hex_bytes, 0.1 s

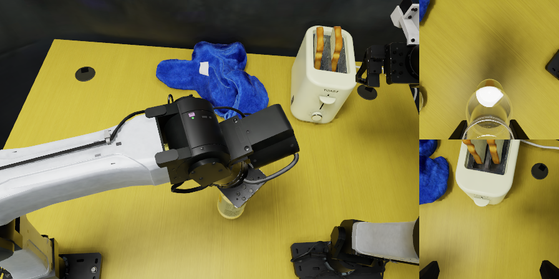R 342 409 376, -3 89 46, 100 3 2, 95. L 70 495 209, 30 92 27, 66 1 -75, 40. Camera 710, 3 87 50, 100 -3 0

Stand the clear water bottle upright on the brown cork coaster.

8008008008008008000007EF7EE7FD800800800A04
